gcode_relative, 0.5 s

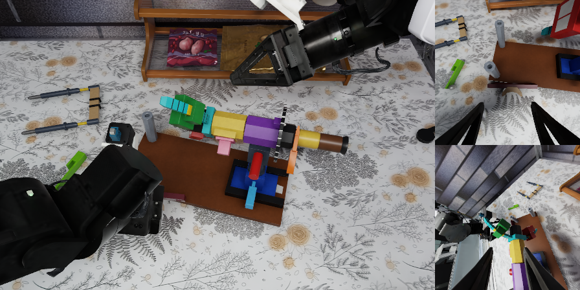R 334 -45 258, -1 87 -49, 77 -31 -56, 50. L 235 130 93, 64 -8 -77, -13 -99 0, 78. Camera -30 4 590, 59 -2 -81, -2 -100 1

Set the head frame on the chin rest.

T1 G91 G1 X0.0 Y0.0 Z0.0 A0.0 B0.0 C0.0 S49.4
T2 G91 G1 X-24.8 Y-7.0 Z-24.6 A-1.4 B-4.9 C-3.3 S78.1
